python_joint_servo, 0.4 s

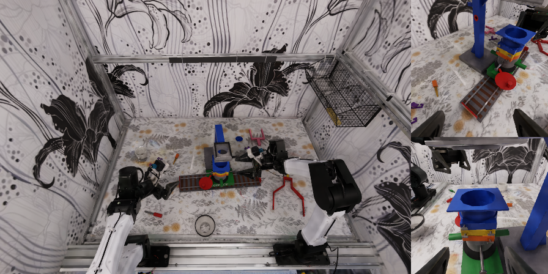R joints 9 104 51 5 -77 -45, 325 -89 145, 0 99 -17, 100 0 -4, 66. L joints 4 47 26 -14 44 23, 255 205 184, 63 -65 -42, -71 -70 0, 81. Camera -129 58 897, 64 0 -77, -1 -100 -1
right.servo_j([0.165, 1.817, 0.887, 0.094, -1.336, -0.790])
right.gripper.move(0.066)
left.servo_j([0.067, 0.815, 0.454, -0.244, 0.772, 0.408])
left.gripper.move(0.081)

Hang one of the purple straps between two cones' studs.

right.servo_j([0.163, 1.789, 0.910, 0.046, -1.345, -0.823])
right.gripper.move(0.067)
left.gripper.move(0.082)
